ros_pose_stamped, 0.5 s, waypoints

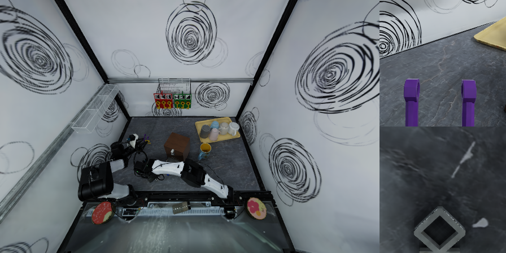R 147 185 27, 16 15 -98, 66 -75 0, 49. L 352 270 163, 76 -63 -14, -64 -77 0, 40. Camera -121 -57 892, 64 -1 -77, -1 -100 1
right_pose: {position: {x: 0.1471, y: 0.1855, z: 0.0267}, orientation: {x: -0.929, y: -0.353, z: -0.101, w: 0.040}}
right_gripper: {position: 0.0493}
left_pose: {position: {x: 0.3518, y: 0.2704, z: 0.1625}, orientation: {x: 0.712, y: -0.255, z: 0.616, w: 0.222}}
left_gripper: {position: 0.0397}

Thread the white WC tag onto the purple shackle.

right_pose: {position: {x: 0.1478, y: 0.1846, z: 0.0134}, orientation: {x: -0.931, y: -0.351, z: -0.094, w: 0.036}}
right_gripper: {position: 0.0499}
left_pose: {position: {x: 0.3516, y: 0.2705, z: 0.1627}, orientation: {x: 0.711, y: -0.255, z: 0.616, w: 0.222}}
left_gripper: {position: 0.0284}
